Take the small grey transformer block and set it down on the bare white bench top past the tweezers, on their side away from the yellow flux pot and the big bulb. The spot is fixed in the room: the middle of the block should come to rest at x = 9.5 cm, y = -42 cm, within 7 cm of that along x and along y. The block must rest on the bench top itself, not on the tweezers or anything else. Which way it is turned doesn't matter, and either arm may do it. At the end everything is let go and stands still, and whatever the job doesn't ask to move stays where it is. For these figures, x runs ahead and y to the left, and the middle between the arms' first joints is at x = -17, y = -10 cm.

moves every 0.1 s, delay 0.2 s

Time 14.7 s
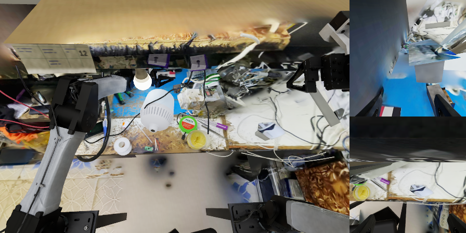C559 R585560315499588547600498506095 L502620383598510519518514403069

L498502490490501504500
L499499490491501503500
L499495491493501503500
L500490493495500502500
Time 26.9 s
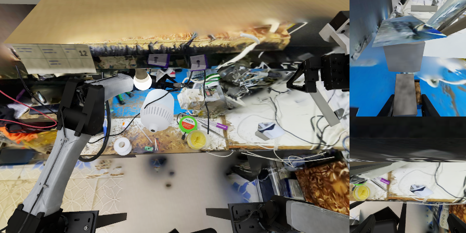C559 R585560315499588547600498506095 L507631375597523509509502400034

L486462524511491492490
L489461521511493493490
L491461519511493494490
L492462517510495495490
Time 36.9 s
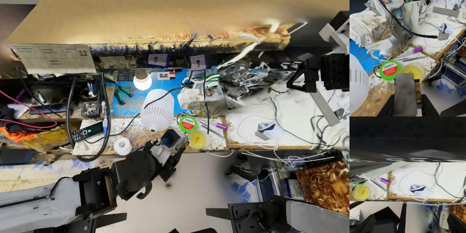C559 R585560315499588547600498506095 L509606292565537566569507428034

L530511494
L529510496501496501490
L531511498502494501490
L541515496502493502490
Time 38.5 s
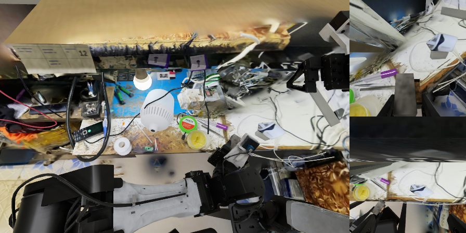C559 R585560315499588547600498506095 L555613298547533582584513447034

L511520532501485499490
L510525529500486498490
L511529525499486498490
L513534521499487497490
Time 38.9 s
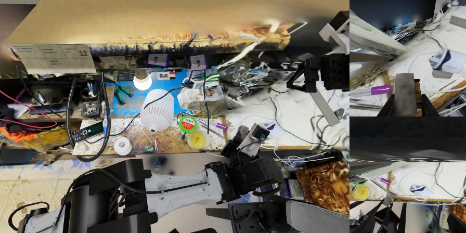C559 R585560315499588547600498506095 L563614308539530587590507458034

L510538516499488498490
L501536511499490501490
L497534508499491502490
L496530508500492502490
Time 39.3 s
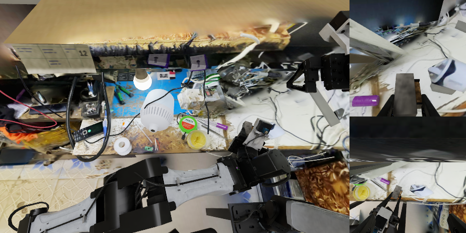C559 R585560315499588547600498506095 L569621311535530589593502463034

L496526508501493502490
L495527507501494502490
L493528506501494503490
L493527505501494503490
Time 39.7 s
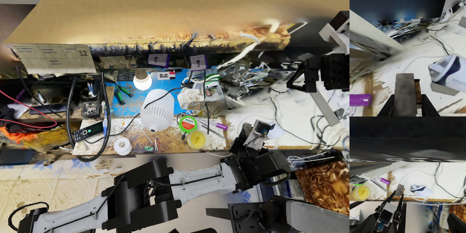C559 R585560315499588547600498506095 L571623312534531589593502464034

L494526505502494502490
L494526505502494502490
L494524505502494502490
L494522505502494502490
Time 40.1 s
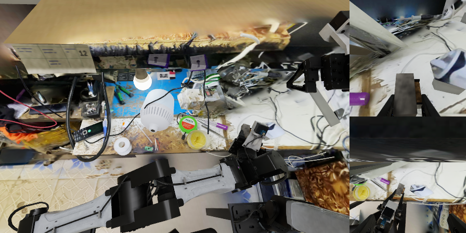C559 R585560315499588547600498506095 L571627313533532589593503464034

L493518504502494501490
L492516504502494501490
L491516504502494502490
L492516504502495502490
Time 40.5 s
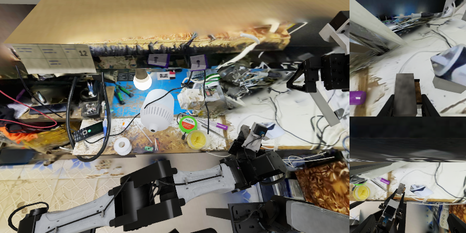C559 R585560315499588547600498506095 L571628313533532589593503464034

L491516504502495502490
L491516504502494502490
L492516504502494501490
L492516504502494501490
L492516504502495502490
L492516504502495502490
L492516504502495502490
L492516504502494501490
L492516504502494501490
L493515503502495501490
L494511503501496501490
L495508503501496500490
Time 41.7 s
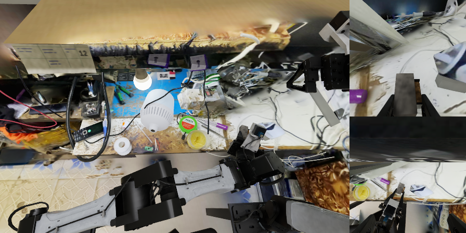C559 R585560315499588547600498506095 L571630313531532590594504466034

L495508503501496500490
L495508503502496500490
L495508503502496500490
L495508503502496500490
L495509503501496501490
L495508503501496501490
L495509502501497501490
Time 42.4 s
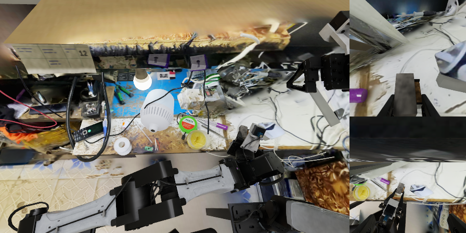C559 R585560315499588547600498506095 L571630313531531590594503466034

L494510502501496501490
L494511502501496501490
L494510503501496501490
L494512502501497501490
L494514502501497501490
L494515502501496501490
L493517502501496502490
L493519502501497502490
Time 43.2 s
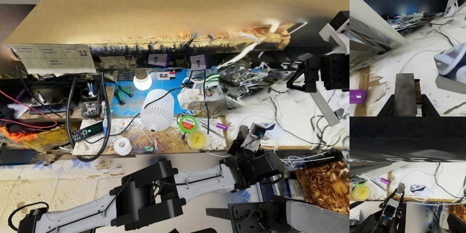C559 R585560315499588547600498506095 L571629313532531590594503466034

L493520502501497502490
L493520502501497502490
L492522502501496502490
L492524502501496502490
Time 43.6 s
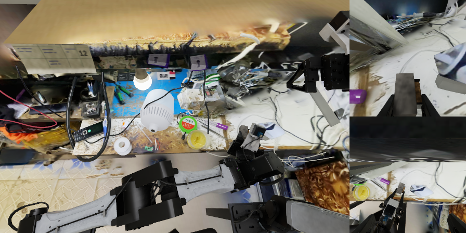C559 R585560315499588547600498506095 L571629313532530590594502466034

L491524502501497503490
L492523502501497502490
L492521502501497502490
L492520502501497502490
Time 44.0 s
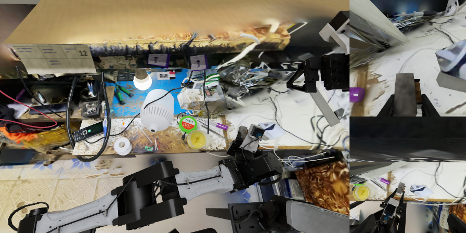C559 R585560315499588547600498506095 L571632314532530590594502466034

L492521501501497503490
L492521501500497503490
L491521501500497504490
L491520501500497504490
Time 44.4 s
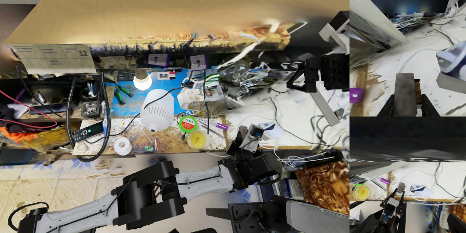C559 R585560315499588547600498506095 L571632314532530590594501466034

L491520501500497504490
L491520501500497504490
L492520501500497504490
L491520501500497504490
L491520501501497504490
L491520501501497504490
L491520501500497504490
L491520501500497504490
L491520501500497504490
L491520501500497504490
L491520501500497504490
L491520501500497504490
L492520501500497504490
L493519500500498504490
L494519499499499504490
L500500500500500500490
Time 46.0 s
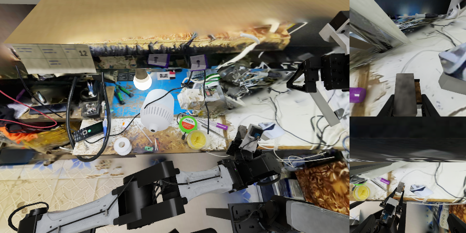C559 R585560315499588547600498506095 L570631314530528591595500469034

hold
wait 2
L500501500500500500524
L500501500500500500524
L500501500500500500522
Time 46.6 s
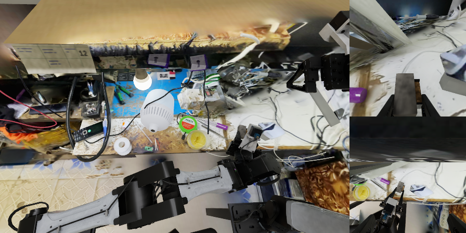C559 R585560315499588547600498506095 L570631315530527591595500469046

L500502499
L500503499
L500503499
L500503499
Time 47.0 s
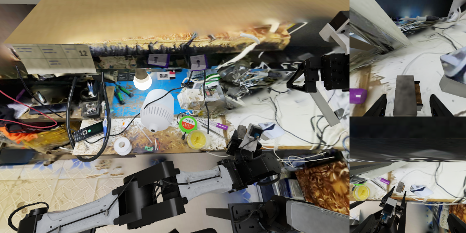C559 R585560315499588547600498506095 L570631315529527592595500470057

L499501498
L499498498499499502500
L498492496499498502500
L497485494499497503500
L498475491500496502500
L498464489500495502500
L498457488500494501500
L498453485500494501500
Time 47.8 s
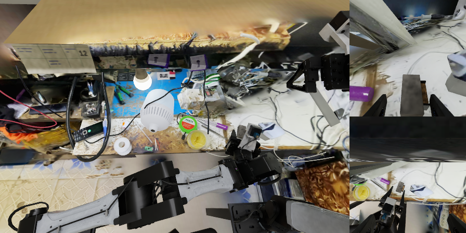C559 R585560315499588547600498506095 L567629315523528593597503475057

L499454484501495501500
L498459485500496501500
L497465487500497501500
L497471489
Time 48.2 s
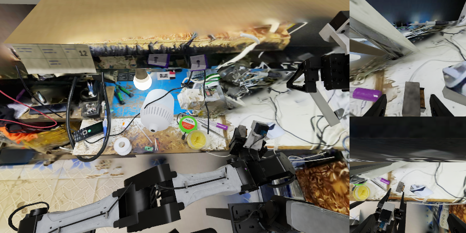C559 R585560315499588547600498506095 L567621313517527595598504481057

L498477491
L500478491
L502476492
L503475492
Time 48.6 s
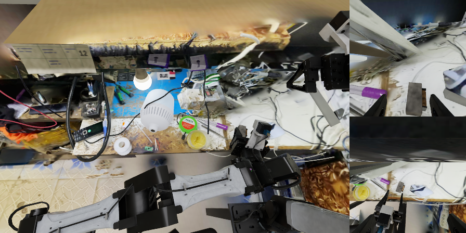C559 R585560315499588547600498506095 L566621312515528595598506483057

L503475492
L504475492
L504474492
L503475492
L503475492
L503475492
L504475492
L503475492
L503477492
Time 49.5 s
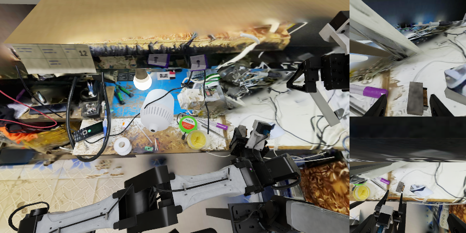C559 R585560315499588547600498506095 L566620312515529595598507483057

L503480493
L502483494
L502485494
L502485495
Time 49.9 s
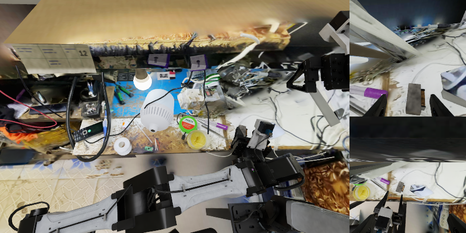C559 R585560315499588547600498506095 L566618312515528595598506483057

L502485495
L502485494
L502485495
L502485495
L502485495
L502485494
L502485495
L502486495
L502488496
L502489496
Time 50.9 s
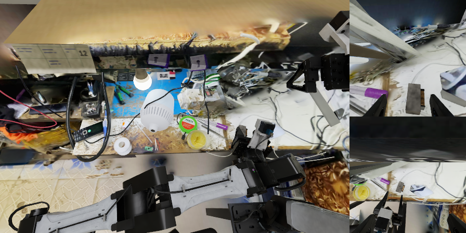C559 R585560315499588547600498506095 L566617311515528595598505482057

L502489496
L502489496
L502489496
L502489496
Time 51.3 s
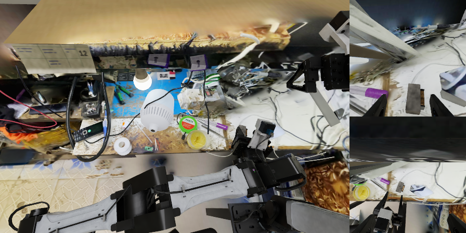C559 R585560315499588547600498506095 L566617311515528595598506482057

L502490496
L502489496
L502490497
L501490498
L501491498
L501491498
L501491498
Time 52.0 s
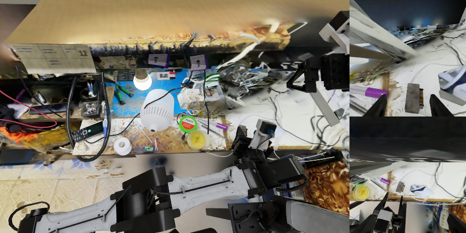C559 R585560315499588547600498506095 L566616311516528595598505482057

done
